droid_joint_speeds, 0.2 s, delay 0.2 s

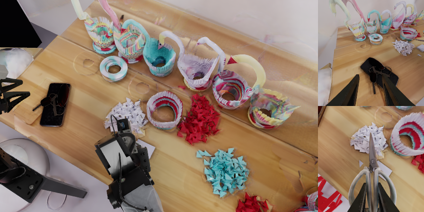R joints 61 94 56 -23 12 18, 219 7 83, 42 31 -85, 63 -78 2, 24. L joints 59 69 31 -40 62 76, 224 395 125, 81 -37 -46, -41 -91 1, 50. Camera 112 -144 778, 36 20 -91, 48 -88 0

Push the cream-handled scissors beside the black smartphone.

[0.18, 0.51, 0.47, 0.02, 0.09, 0.14, 0.80, 0.00, 0.00, 0.00, 0.00, 0.00, 0.00, 0.45]
